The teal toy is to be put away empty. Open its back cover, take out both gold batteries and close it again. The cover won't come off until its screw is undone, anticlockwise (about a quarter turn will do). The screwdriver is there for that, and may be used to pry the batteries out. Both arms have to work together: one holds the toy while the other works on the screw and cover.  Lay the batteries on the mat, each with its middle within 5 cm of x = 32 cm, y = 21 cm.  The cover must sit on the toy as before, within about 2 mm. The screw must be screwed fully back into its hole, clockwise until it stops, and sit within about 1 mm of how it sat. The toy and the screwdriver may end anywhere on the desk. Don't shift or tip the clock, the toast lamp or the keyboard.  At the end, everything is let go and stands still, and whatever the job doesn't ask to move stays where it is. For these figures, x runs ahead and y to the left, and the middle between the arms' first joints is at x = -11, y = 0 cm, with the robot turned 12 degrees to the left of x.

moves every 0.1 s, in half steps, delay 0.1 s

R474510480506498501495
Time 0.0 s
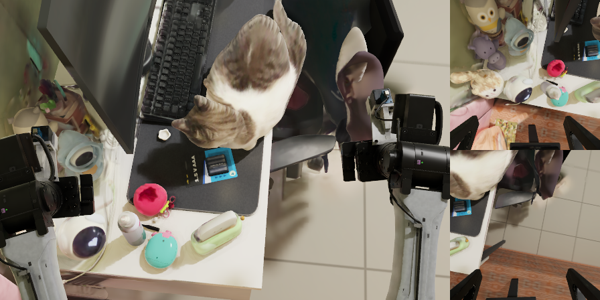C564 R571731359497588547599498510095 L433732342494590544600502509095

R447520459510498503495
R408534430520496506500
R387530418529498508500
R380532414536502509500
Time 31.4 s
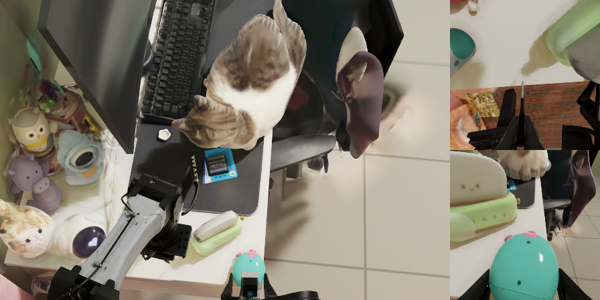C564 R518804322501531595600499500069 L476784328499599486598498479009

L534478486499556493500
L539484489499556493500
L541490490499556493500
L542492492500554496500
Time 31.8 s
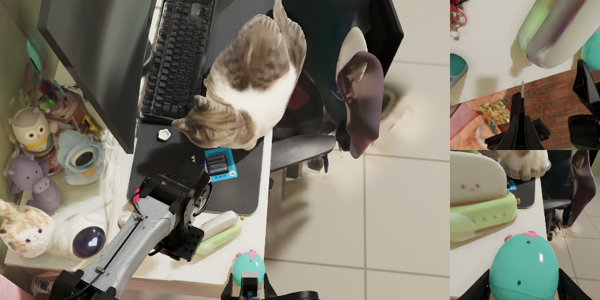C564 R518804322501531595600499500069 L482780328499599490589496454009

L542496492500554496500
L544498493500554496500
L545498496500554496500
L547498501502556496500
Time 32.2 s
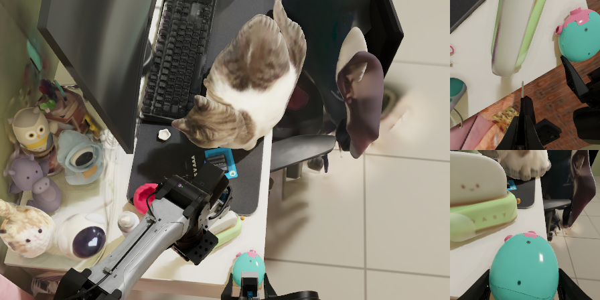C564 R518804322501531595600499500069 L489779328499600493574496432009

L548498502502556496500
L547500501502556496500
L544500502503552495500
L533502501502540496500
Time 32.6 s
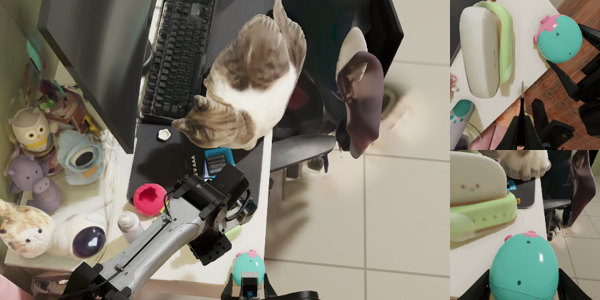C564 R518804322501531595600499500069 L496778329499600496553497415009

L529502501502534496500
L527502500501532498500
L528502498501530498500
L528502498501528498500
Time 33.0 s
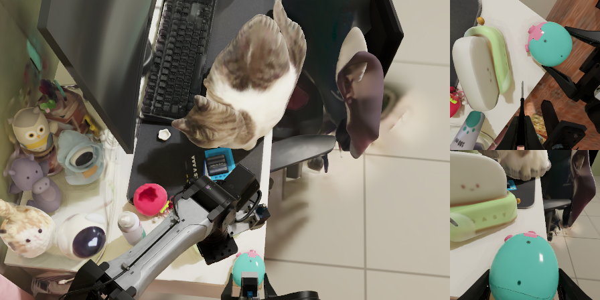C564 R518804322501531595600499500069 L500777330499600499539499408009

L521504497499522497500
L521504497498522499500
L521504497498522499500
L521504497498522499500
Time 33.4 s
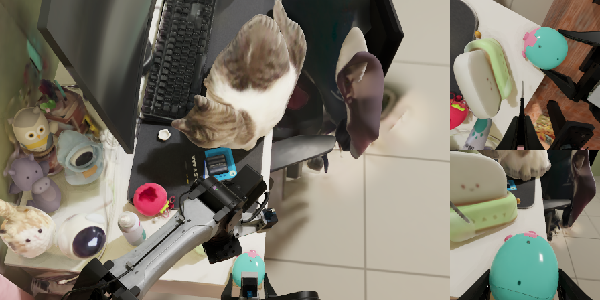C564 R518804322501531595600499500069 L503777330499600501530501405009

L514504494496516498500
L510506494496510498500
L508506493496506498500
L508506493496506498500
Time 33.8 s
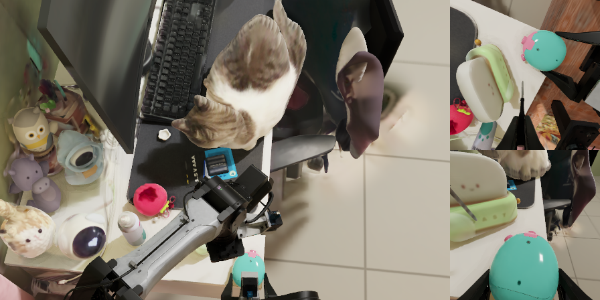C564 R518804322501531595600499500069 L504776331499600501524502403009

L508506493496506498500
L508506493496506498500
L507506495
L505504494
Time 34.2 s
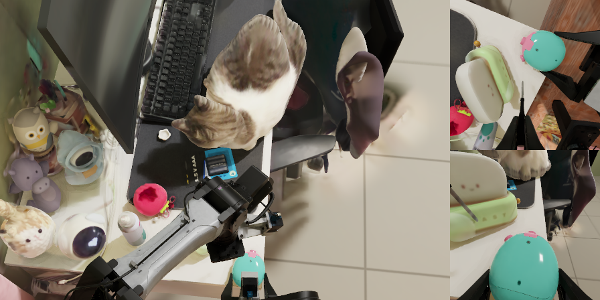C564 R518804322501531595600499500069 L504777331499600501523502403009

L503504495
L503502495
L502502496
hold
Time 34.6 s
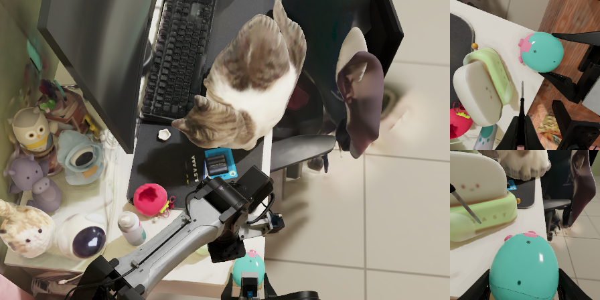C564 R518804322501531595600499500069 L505777330499600500521501402009

hold
hold
hold
R500500500500500500504 L515498497498498508504
L534496495497498514500
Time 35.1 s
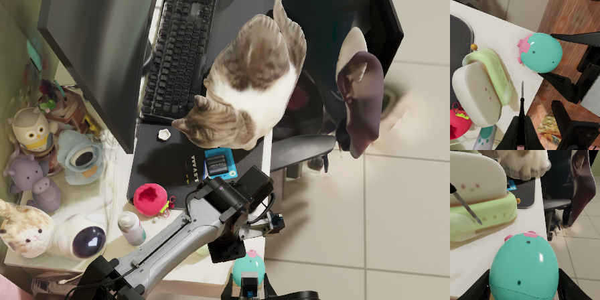C564 R518804322501531595600499500069 L505777330500600500521500402009

L556490495498496521500
L555484497500494527500
L540482496500490527500
L523482494500488527500
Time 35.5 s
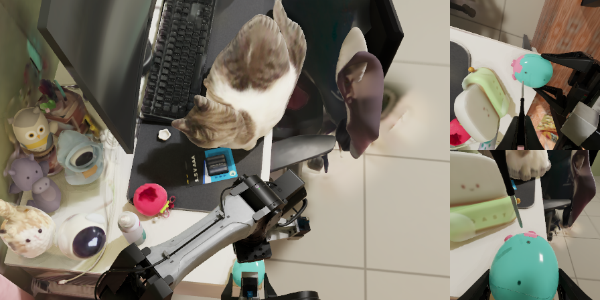C564 R518804322501531595600499500069 L518777330493600498518500402009

L508484493498488526500
L501484494499490524500
L496488494500492522500
L485496495500492518500
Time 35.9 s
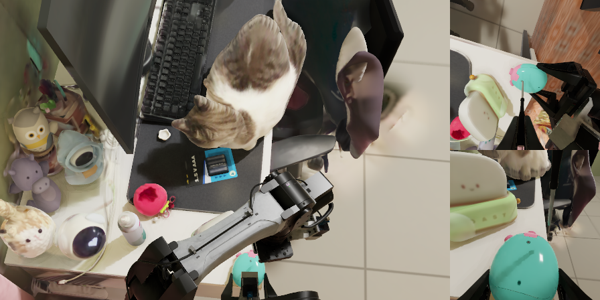C564 R518804322501531595600499500069 L524776329486599497520500402009

L478502495500494513500
L475508496502494510500
L477508497502496510500
L480510499503496508500
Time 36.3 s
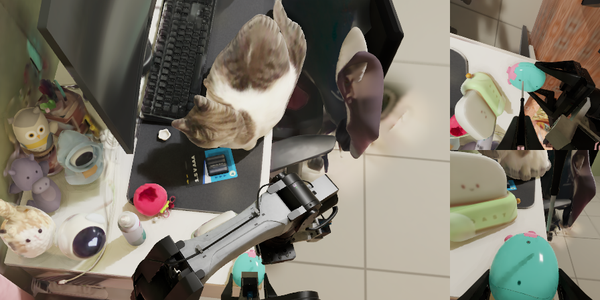C564 R518804322501531595600499500069 L523777328482598496521500402009

L487506504504496505500
L487506504504496505500
L487500504504496505500
L488496505505496503500
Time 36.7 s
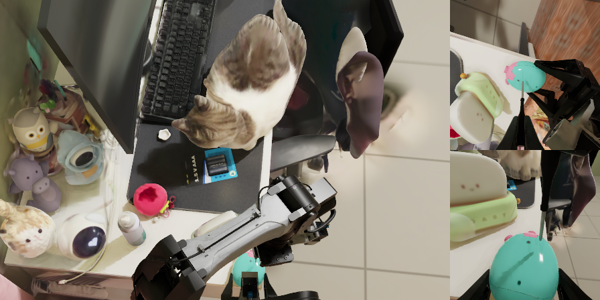C564 R518804322501531595600499500069 L523779328481598495521499402009

L488496505505496503500
L487494504504496505500
L487492504504496505500
L487492503504496505500
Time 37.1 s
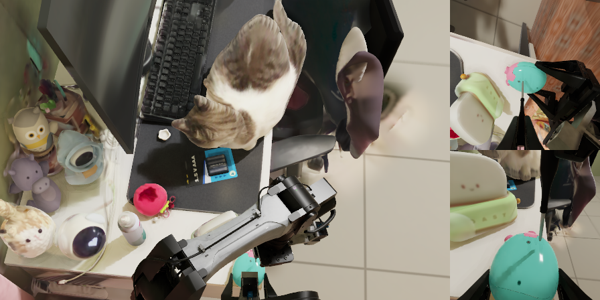C564 R518804322501531595600499500069 L523779328480598496521500402009

L490492502
L491492500
L492492498
L495494497
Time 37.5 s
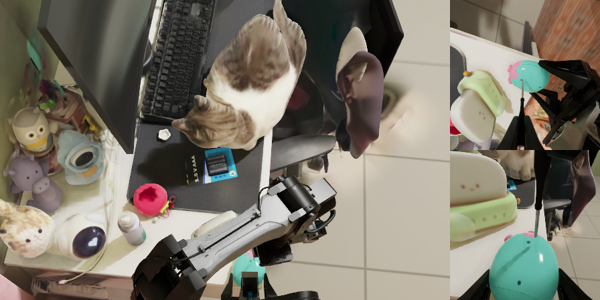C564 R518804322501531595600499500069 L522779329479598497523502403009

L497494496
L499496497
hold
hold
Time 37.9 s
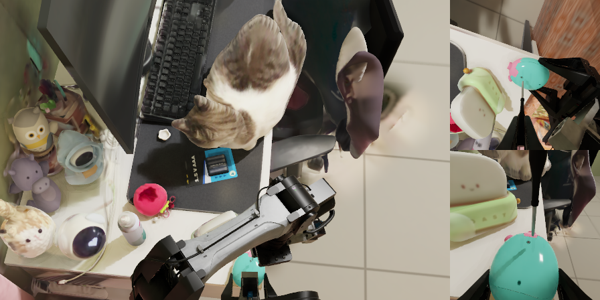C564 R518804322501531595600499500069 L521778328478598497523502403009

hold
hold
L501504498498500499490
L499506497
L498508499
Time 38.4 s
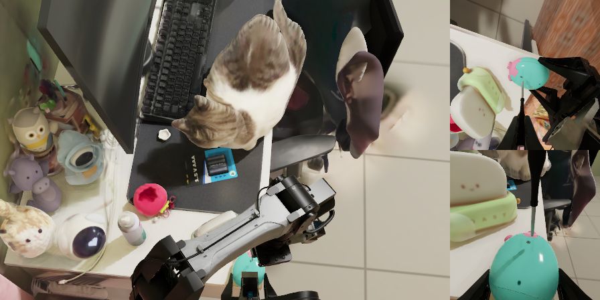C564 R518804322501531595600499500069 L521779328478598497523502403009

L502510501497500501492
L504510505
L507510508
L507508508
L507508508
L508508506
L508508506
L508510506
L508508506
L506508505
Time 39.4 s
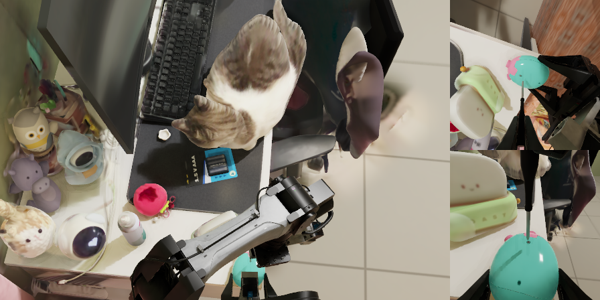C564 R518804322501531595600499500069 L520779328477597496523502403008

L506508505
L504508502
L504506502
hold
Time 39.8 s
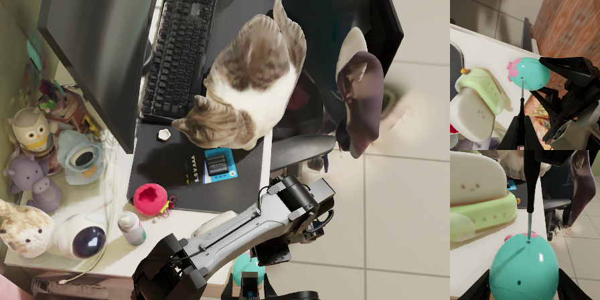C564 R518804322501531595600499500069 L521780328477597496523501403008

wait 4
L497502501499498502492
L495502502
L495504502
L496506500
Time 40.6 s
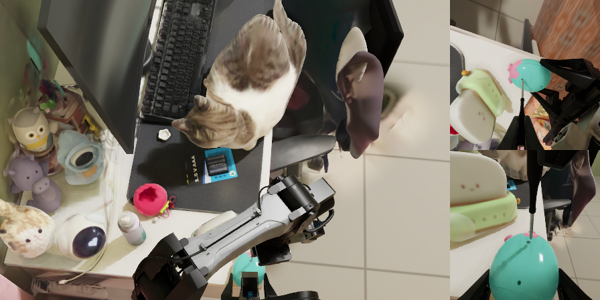C564 R518804322501531595600499500069 L521780329477597496523502403008

L496508500498498504492
L496510498
L496510498
L496508498
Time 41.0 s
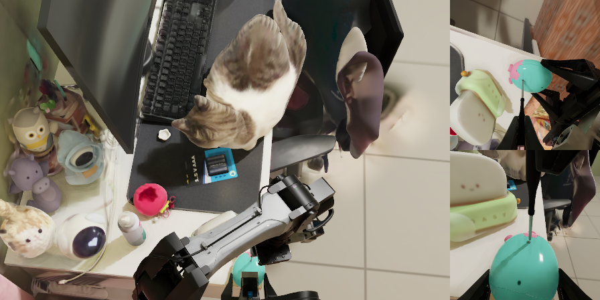C564 R518804322501531595600499500069 L521781329477597496523501403008

L496506498498498504492
L496508498
L496508498
L496506498
